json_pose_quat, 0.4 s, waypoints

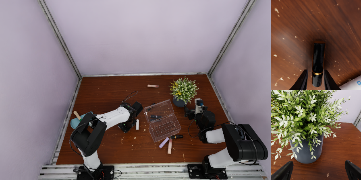R 368 -296 88, 97 7 -23, 9 -99 5, 91. L 251 139 20, 11 13 -99, 73 -69 -1, 30. Camera -115 67 868, 63 1 -78, -1 -100 -2
{"right": {"position": [0.368, -0.296, 0.088], "rotation": [0.006, -0.782, -0.052, -0.621], "gripper": 0.091}, "left": {"position": [0.251, 0.139, 0.020], "rotation": [0.040, -0.916, -0.393, -0.075], "gripper": 0.030}}

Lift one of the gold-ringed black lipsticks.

{"right": {"position": [0.366, -0.295, 0.089], "rotation": [0.009, -0.783, -0.054, -0.619]}, "left": {"position": [0.256, 0.139, 0.021], "rotation": [0.038, -0.916, -0.391, -0.078], "gripper": 0.000}}
